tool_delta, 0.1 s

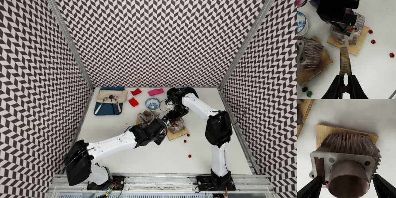R 180 794 473, 2 100 0, 83 -1 55, 82. L 65 747 348, 42 78 46, 74 0 -68, 23. Camera 899, -1 78 63, 100 1 0

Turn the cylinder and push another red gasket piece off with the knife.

R498497489502501499501 L500500500500500500485
